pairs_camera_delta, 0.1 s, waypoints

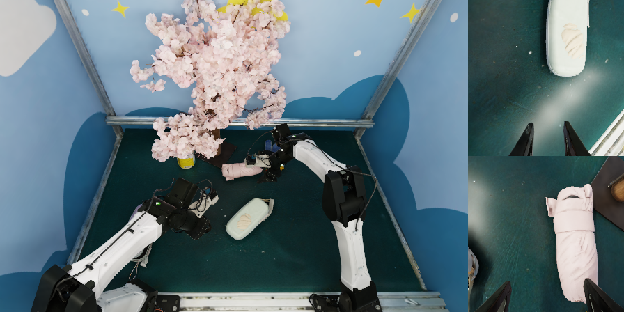R 95 65 1007, -58 46 67, -13 -87 48, 77. L -94 223 812, 41 38 83, 74 39 -55, 30. Camera 891, 3 -63 -78

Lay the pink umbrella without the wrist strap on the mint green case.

R: position x=-4 y=-30 z=-3 rotation rx=+5.5 ry=-2.7 rz=+1.9 grip=+1 | L: position x=+0 y=+0 z=+0 rotation rx=-0.1 ry=+0.1 rz=-0.5 grip=+1
